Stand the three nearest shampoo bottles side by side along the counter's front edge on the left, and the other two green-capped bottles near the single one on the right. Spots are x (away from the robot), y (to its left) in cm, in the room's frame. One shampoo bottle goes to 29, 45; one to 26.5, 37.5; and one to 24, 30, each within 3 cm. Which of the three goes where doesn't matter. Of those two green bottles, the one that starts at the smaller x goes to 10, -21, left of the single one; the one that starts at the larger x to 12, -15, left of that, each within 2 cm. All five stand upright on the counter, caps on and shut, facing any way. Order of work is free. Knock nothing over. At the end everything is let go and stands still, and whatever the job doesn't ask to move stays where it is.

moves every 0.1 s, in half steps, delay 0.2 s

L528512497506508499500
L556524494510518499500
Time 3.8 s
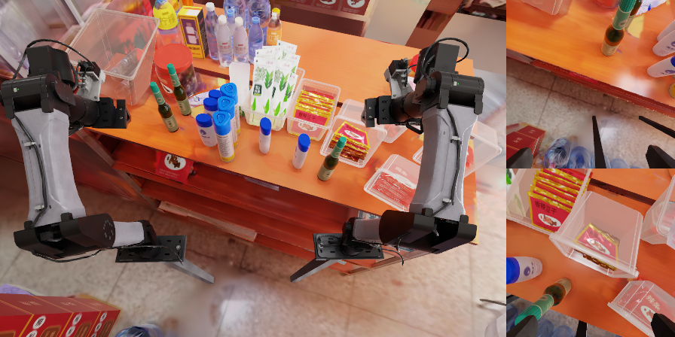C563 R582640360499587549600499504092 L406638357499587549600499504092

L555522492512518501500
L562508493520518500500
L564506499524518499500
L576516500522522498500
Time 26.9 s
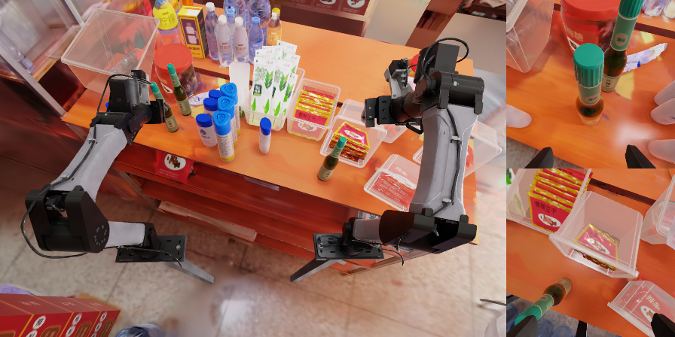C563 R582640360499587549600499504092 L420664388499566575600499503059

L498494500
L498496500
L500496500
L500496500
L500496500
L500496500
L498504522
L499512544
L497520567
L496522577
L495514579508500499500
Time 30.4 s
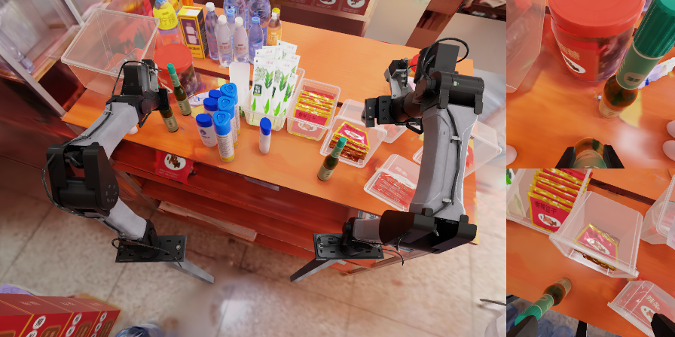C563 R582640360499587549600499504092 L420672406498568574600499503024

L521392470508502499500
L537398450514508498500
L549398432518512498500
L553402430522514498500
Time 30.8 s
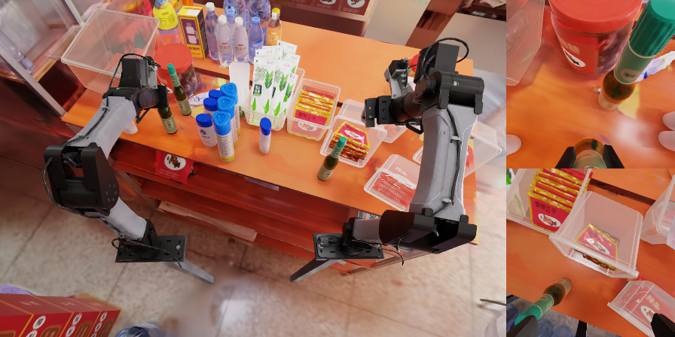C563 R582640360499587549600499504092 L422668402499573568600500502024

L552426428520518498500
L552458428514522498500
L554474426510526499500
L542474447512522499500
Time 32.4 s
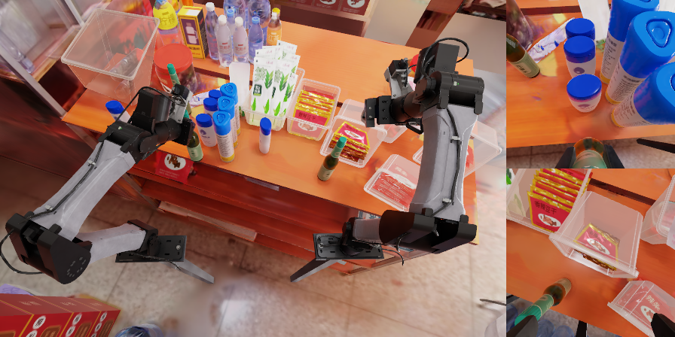C563 R582640360499587549600499504092 L455659366529571565591499460024

L556472460513522493500
L560474461513522493500
L575474453513528491500
L555474468513520489500
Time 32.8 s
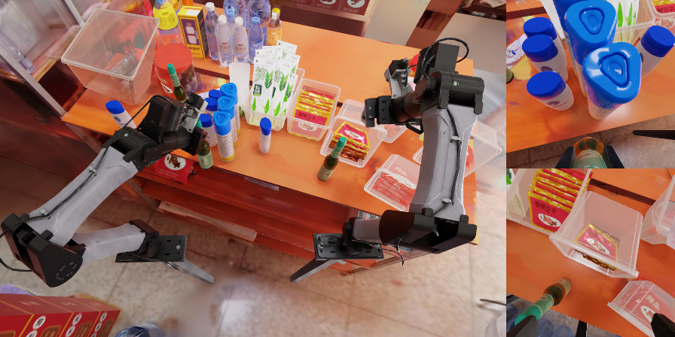C563 R582640360499587549600499504092 L465659358538571560585500447024

L556474476513516489500
L566474479513518489500
L586472474513522487500
L571472486513516487500
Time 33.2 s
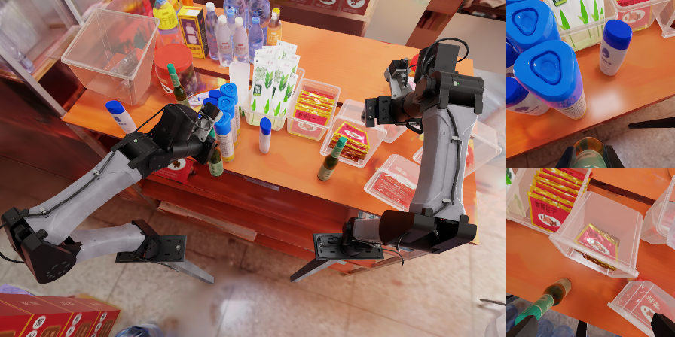C563 R582640360499587549600499504092 L474659351544571555578500437024

L577464502514514482500
L586452511518514480500
L606444512518518478500
L588436516519512476500
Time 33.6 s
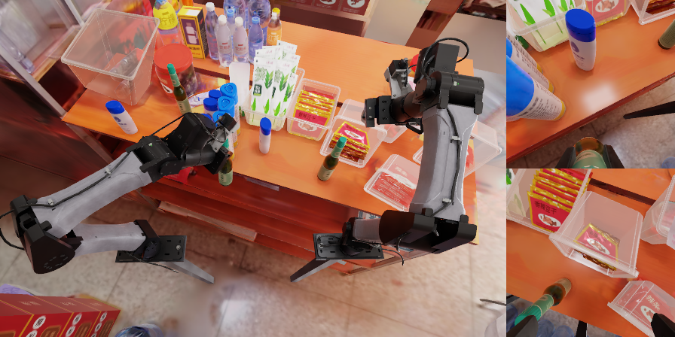C563 R582640360499587549600499504092 L483664346548574547570500429024

L591430526519510474500
L596430532519510474500
L610434534517514476500
L592436528517512476500
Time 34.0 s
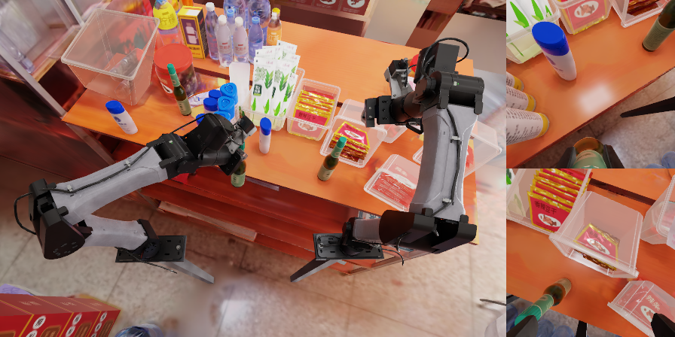C563 R582640360499587549600499504092 L496664347551574543565500424024

L591436526517512476500
L596434528517514476500
L612436530515516476500
L591438524517514476500
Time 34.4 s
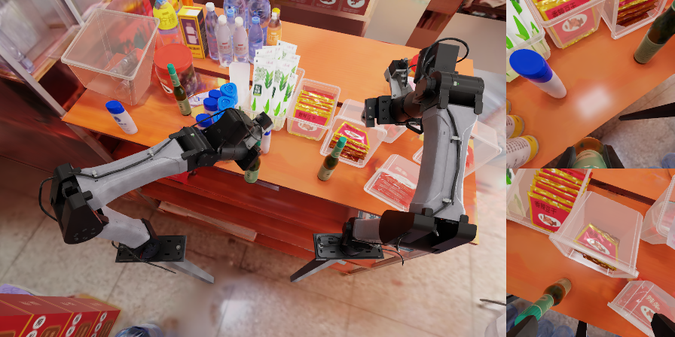C563 R582640360499587549600499504092 L505664350553574542562500422024

L591438520515516476500
L596436518515518476500
L613436522515520476500
L618442515514520476500
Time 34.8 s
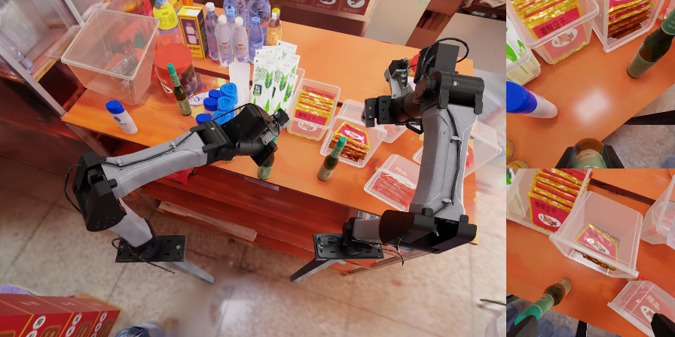C563 R582640360499587549600499504092 L516664354555573541560500420024

L618444513512520477500
L610442510512520477500
L609446506512520479500
L607452500512518481500
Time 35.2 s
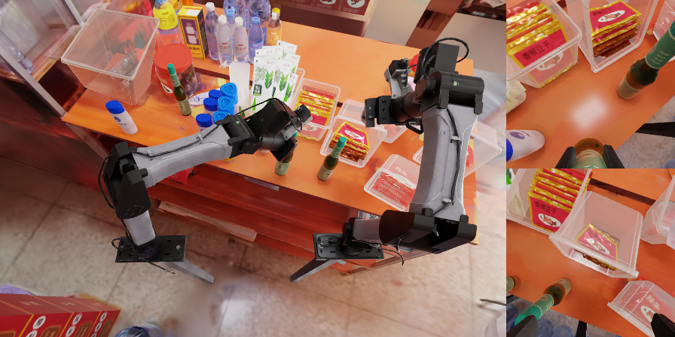C563 R582640360499587549600499504092 L532664357559571538555500416024

L592456498510516481500
L570478494508514483500
L552492496508512485500
L540484500508510483500
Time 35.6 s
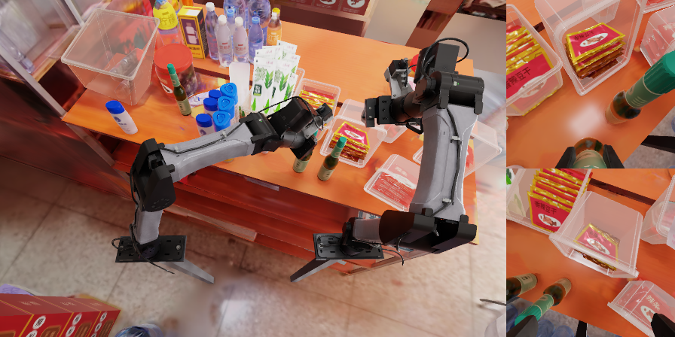C563 R582640360499587549600499504092 L544666357562570536551499414024

L538486502510508481500
L534484500512508479500
L532488500512508479500
L530486499510508481500
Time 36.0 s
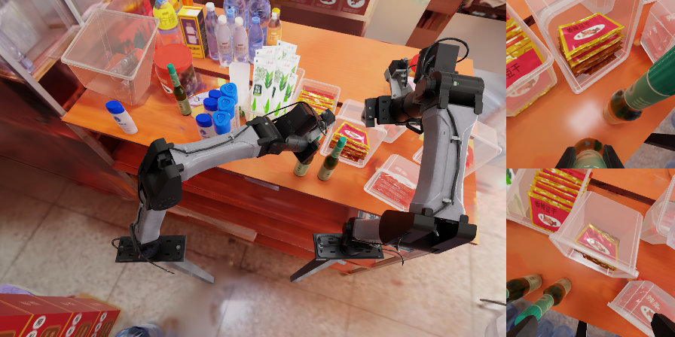C563 R582640360499587549600499504092 L545670357561571535550499414024

L528478501510508481500
L526484499508508485500
L524490499507508487500
L522496498505508489500
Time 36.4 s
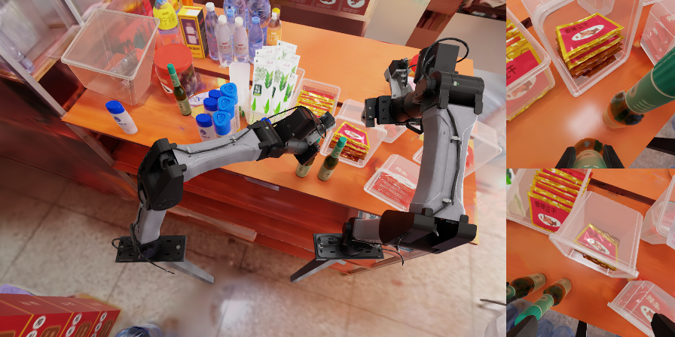C563 R582640360499587549600499504092 L546672357562569536550499414024

L522502498505508491500
L522506498505508491500
L520506496503508492500
L518506496503508494500
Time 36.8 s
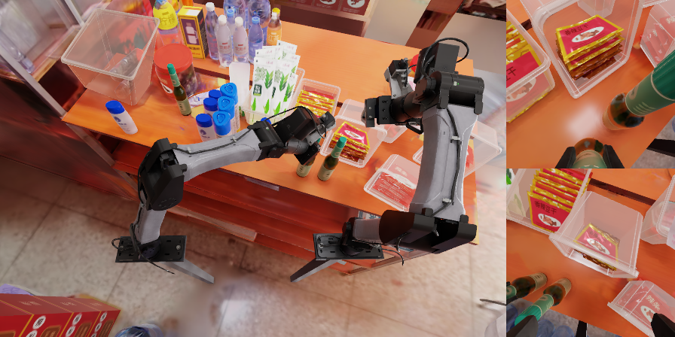C563 R582640360499587549600499504092 L547672357563569536550499414024

L517506494503508494500
L517506494503508494500
L517506494503508494500
L517506494503508494500
L517506494503508494500
L515506494503508494500
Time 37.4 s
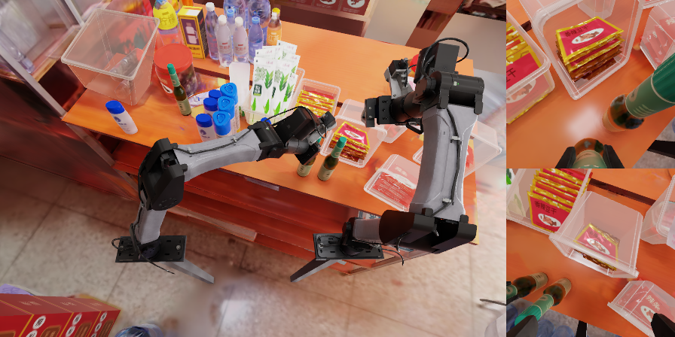C563 R582640360499587549600499504092 L547672358563568536550499413024

L511506495502506496500
L506506495
L503506494
L504506496
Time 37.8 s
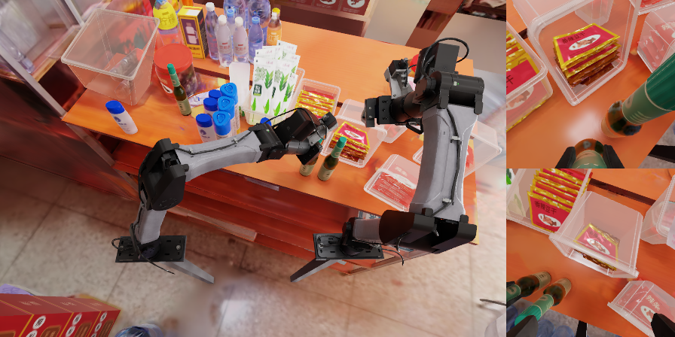C563 R582640360499587549600499504092 L549672358566566536549500413024

L504506496
L503506494
L503506494
L503506494
L502506496
L502506496
L502506496
L502506496498502500518
L502506496498502500518
L500508496498502502511
L494514497496500504500
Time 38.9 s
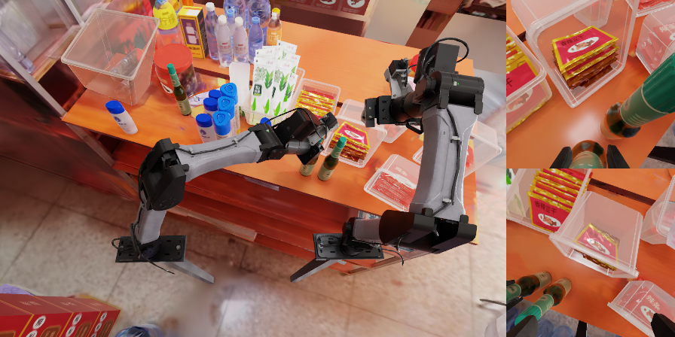C563 R582640360499587549600499504092 L550671357568564536548499412040

L492516497497500506500
L492516497497500506500
L466500486497500506500
L443482472497498506500
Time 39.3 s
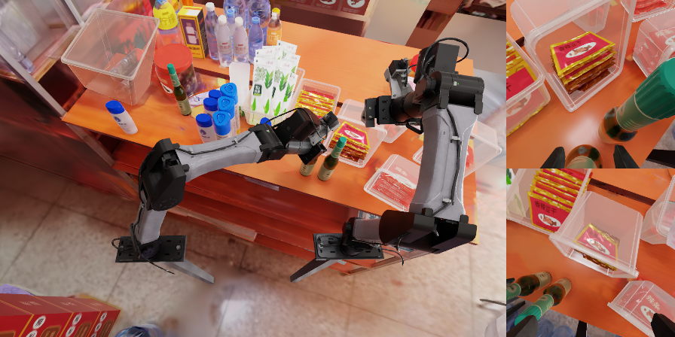C563 R582640360499587549600499504092 L550671357568563536547499412041

L418474471497484506500
L409442476502470498500
L417440493505456493506
L423460511505444493506
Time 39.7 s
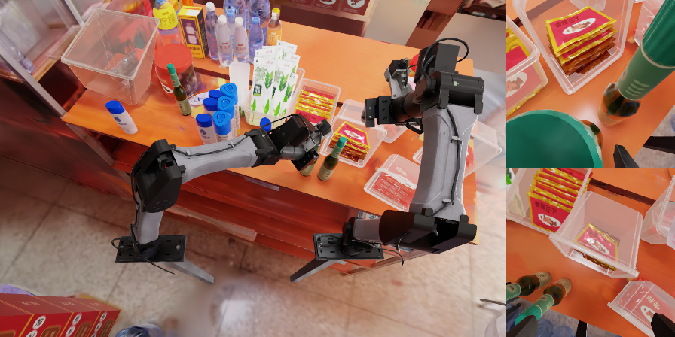C563 R582640360499587549600499504092 L543674353565567535549499413041

L433484528505438493510
L431498534506434495507
L429494534507432493511
L428484536511432491508
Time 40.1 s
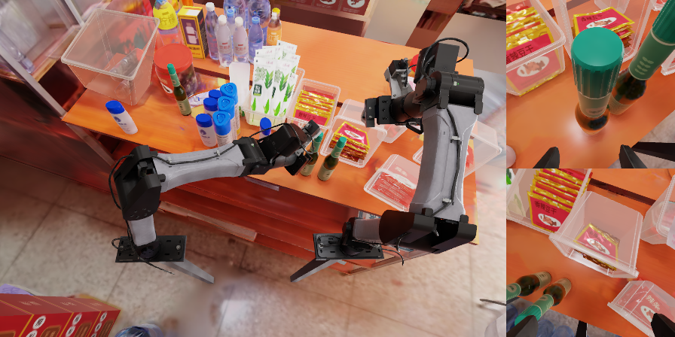C563 R582640360499587549600499504092 L535674352557566549566499425052

L420482537517432488511
L410482540521432486508
L404482539521432488500
L404478541521432488500
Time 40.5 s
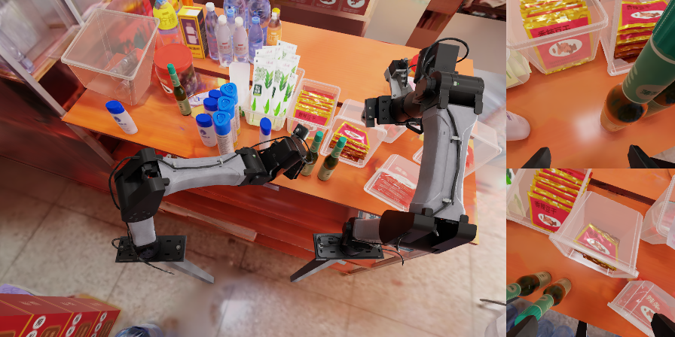C563 R582640360499587549600499504092 L528680354543564564583501444067

L410474538519436488500
L415476533517440490500
L421478529515448494500
L434478519514460498500
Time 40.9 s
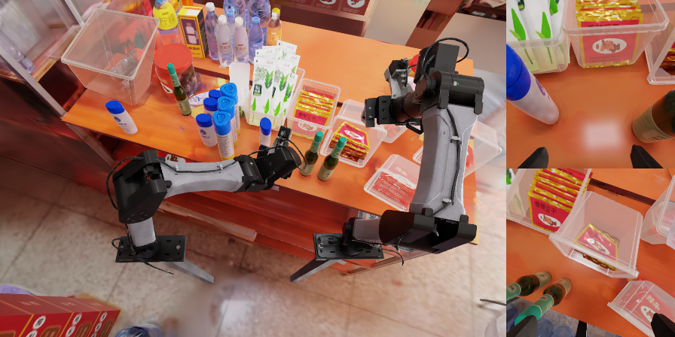C563 R582640360499587549600499504092 L519682358527558577594500467067

L438490519510466503500
L440496519509470507500
L442500518507472509500
L442506520505474511500
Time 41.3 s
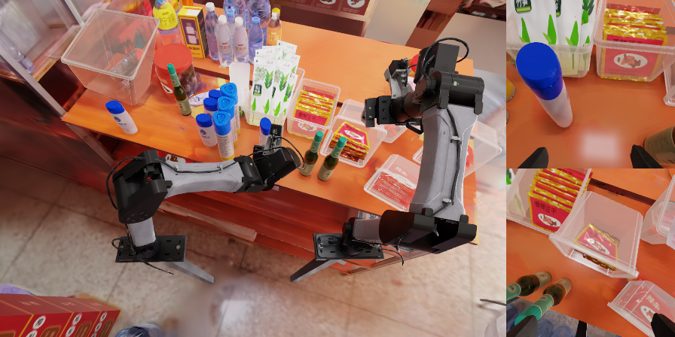C563 R582640360499587549600499504092 L516680360521553582598495479067

L444510520504476514500
L444514520504476514500
L442518522504474516500
L444516520504476516500
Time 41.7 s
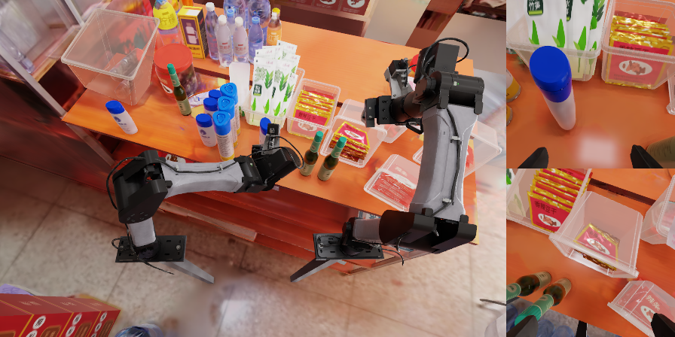C563 R582640360499587549600499504092 L515680361518552584598493483067

L448512518502480516500
L449506514502482516500
L451506513502484518500
L451506511502484518500
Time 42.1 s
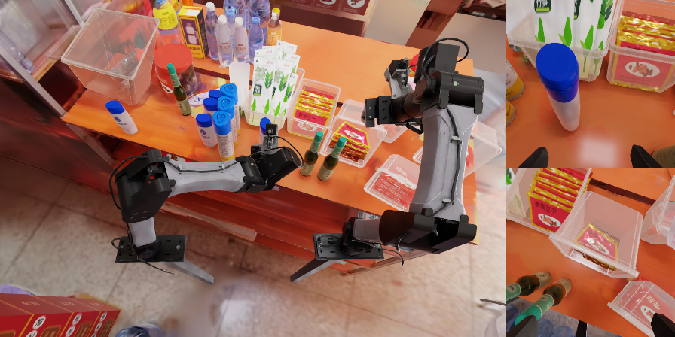C563 R582640360499587549600499504092 L514681362516552584599493486067

L453506511502484518500
L453506511502484518500
L453504513502484516500
L455504513504486516500
L455504513504486516500
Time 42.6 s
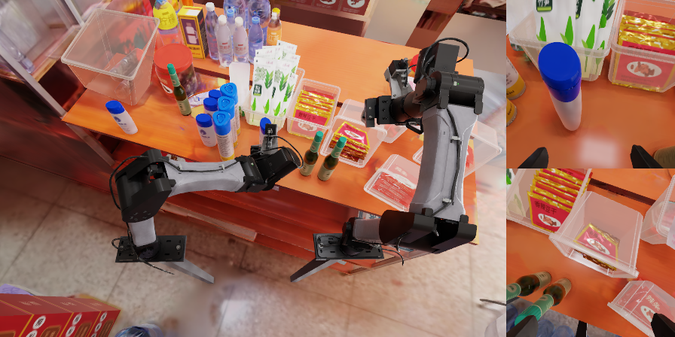C563 R582640360499587549600499504092 L514681362515552584599493487067

L455504513504486516500
L455504513504486516500
L455504513504486516500
L459506509502488516500
L466506504500490514500
L478506498499494510500
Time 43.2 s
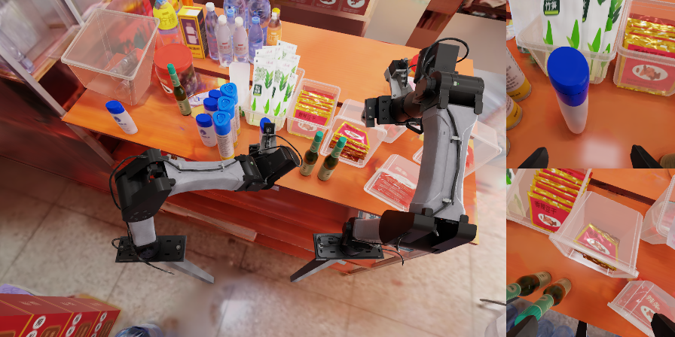C563 R582640360499587549600499504092 L511681364510551585599496490067

L484504498499496506500
L488504497499496506500
L490504497498498504500
L490504497
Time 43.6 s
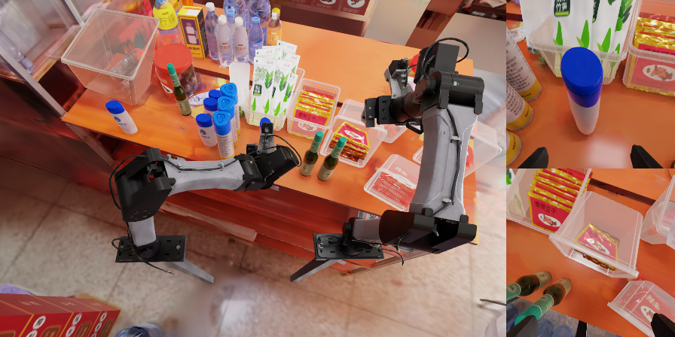C563 R582640360499587549600499504092 L509681364508551586600498492067

L490502499
L490502499
L492502499
L492502497
L492502497
L492502497
L492502497
L492502499
L492500499
L494500499
L494500499
L494498499
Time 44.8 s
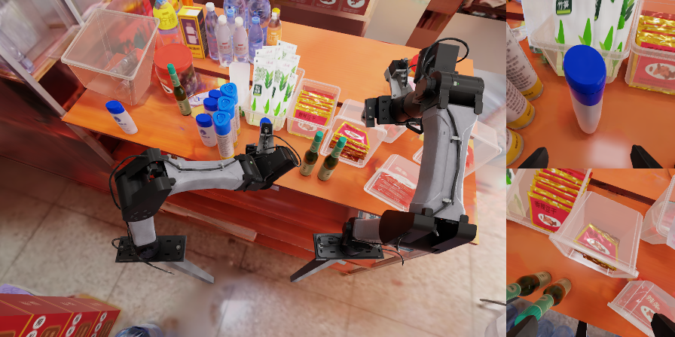C563 R582640360499587549600499504092 L508682364507552585600500492067

L494500499
L494500499
L496498498
L496498498
L496498498
L496498498
L496498500
L498506522500490502500
L501514546500484502500
L504522570500482500500
L507520580500486498500
L507516578502492498500
L514510575504498496500
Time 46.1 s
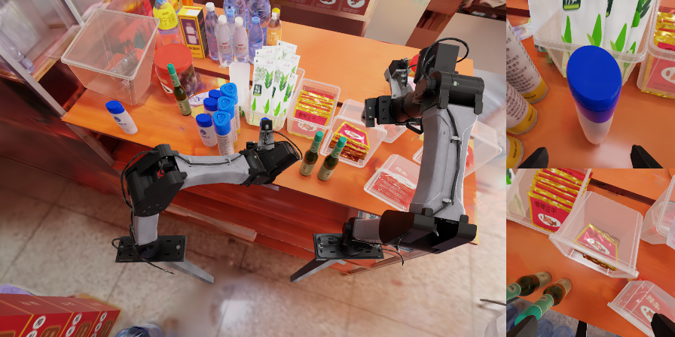C563 R582640360499587549600499504092 L507687372498553585600502501067

L525506562503504494500
L530502551503506494500
L532496535501508492500
L532490521501510492500
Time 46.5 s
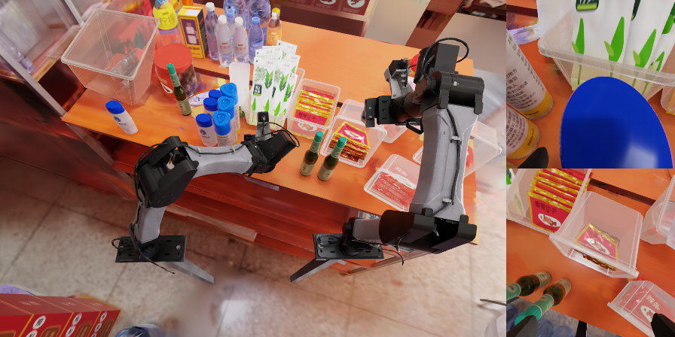C563 R582640360499587549600499504092 L504691382493552585600504506067

L532488513501508492500
L529488511501508492500
L529490511501508492495
L529490511501508492495
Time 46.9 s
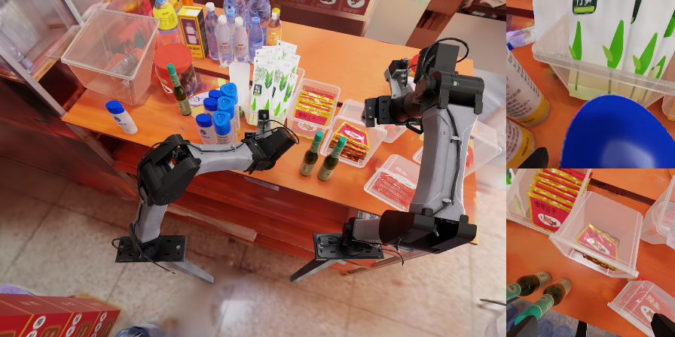C563 R582640360499587549600499504092 L505691383494552585600504505067

L527490511501508492490
L527490509501506492490
L525490509501506494490
L525492509499506494490
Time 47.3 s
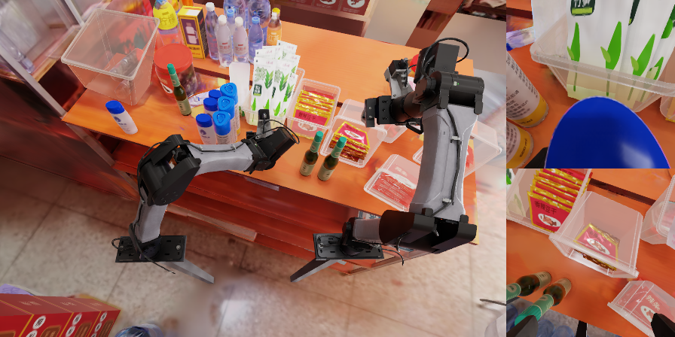C563 R582640360499587549600499504092 L505691383495551586600503505055

L525492509499506494490
L525492509499506494490
L523494508499506494490
L523494508499506494490
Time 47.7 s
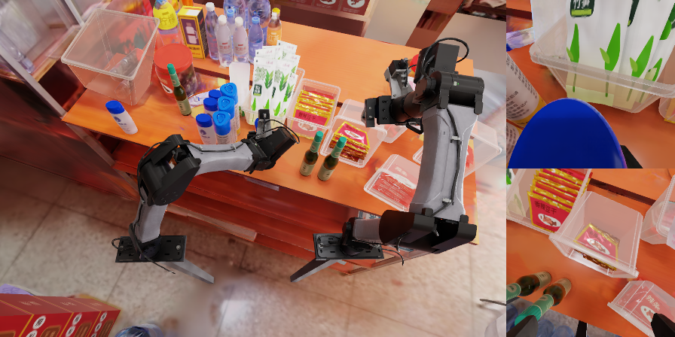C563 R582640360499587549600499504092 L506691383495551586600503505041

L519494506500506496490
L517494506500506496490
L517494506500504496495
L517494506500504496495
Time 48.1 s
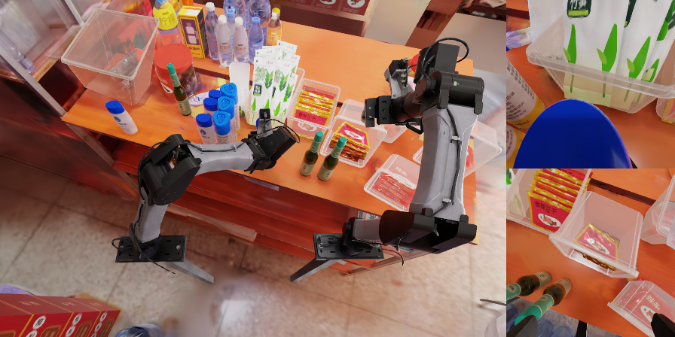C563 R582640360499587549600499504092 L506691383496552586600502504038

L517464506500504496495
L517436504500504496505
L516410480502504496500
L515390456503504494500
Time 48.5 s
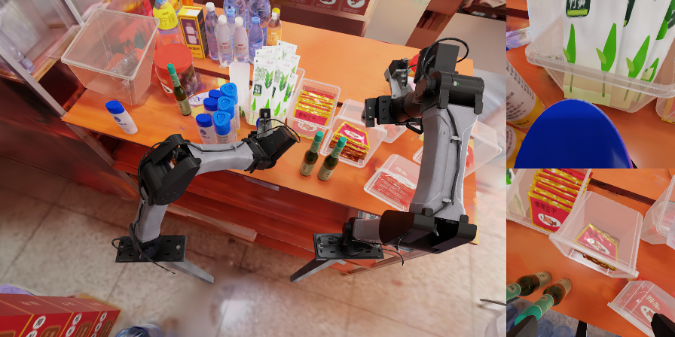C563 R582640360499587549600499504092 L506690383495553585600503503038

L497394434505504491500
L485390419509504487500
L473398418512502483500
L450426425511500487500
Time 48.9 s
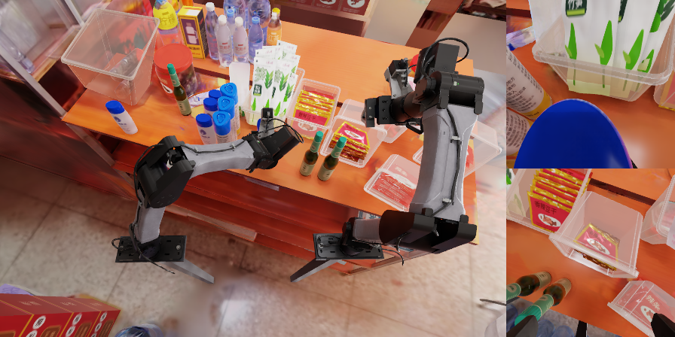C563 R582640360499587549600499504092 L507683376497556583600506500038

L436448433511500491500
L429458437511500493500
L451452455513498491500
L453446461515500486500
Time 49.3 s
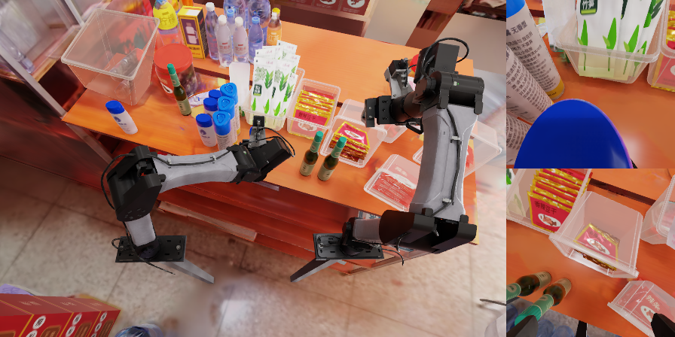C563 R582640360499587549600499504092 L497681363500557582600506496038

L447448460515502486500
L432454449513504487500
L454450465514502484500
L455452473514506484500
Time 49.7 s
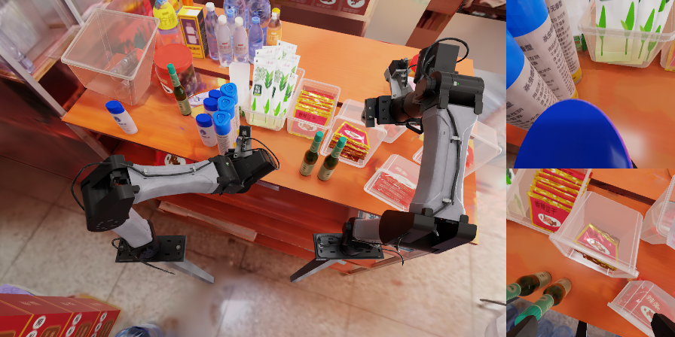C563 R582640360499587549600499504092 L487680356501557582600506494038

L443460476513508487500
L426466472513512489500
L452460483513510489500
L460460500511514487500
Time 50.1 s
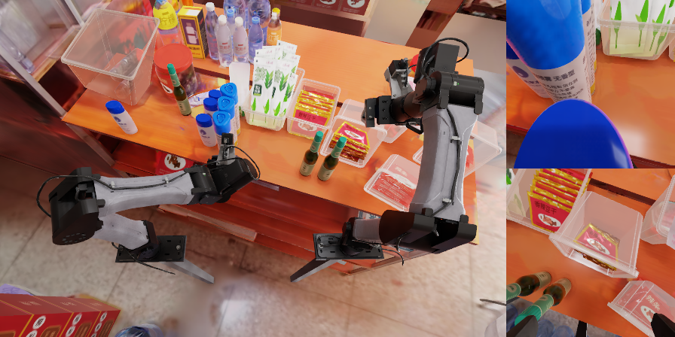C563 R582640360499587549600499504092 L476679350505555583599506491038

L453468515509518487500
L434474519507522487500
L459468515509522487500
L477464525511524487500
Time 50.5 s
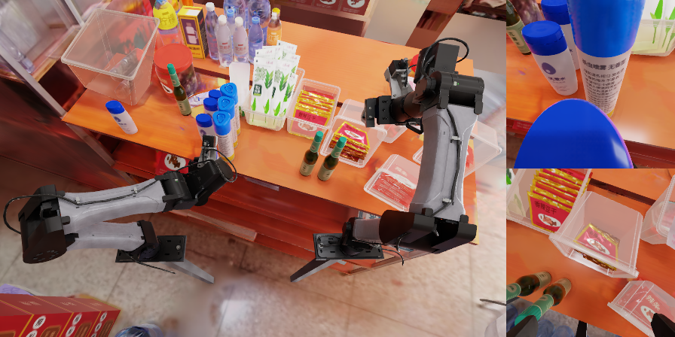C563 R582640360499587549600499504092 L463679350508555583599505488038

L480466536511526487500
L465468546511526487500
L482460536515524486500
L494454537517526486500
